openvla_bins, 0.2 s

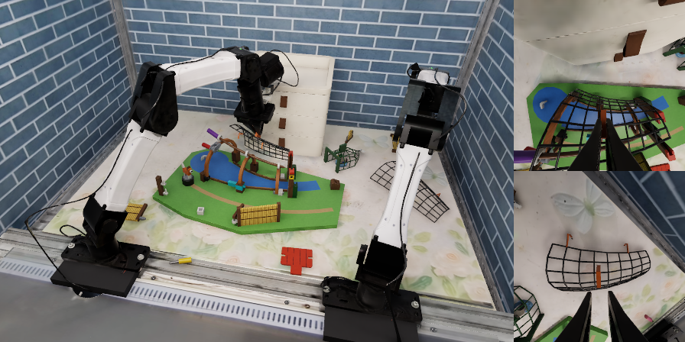R 452 -29 1014, 15 81 56, 45 45 -77, 22. L 4 -119 1047, 13 58 80, 92 22 -31, 7. Camera 704, 0 -79 -62

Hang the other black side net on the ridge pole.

128 128 128 128 128 128 61 126 137 135 127 127 129 0
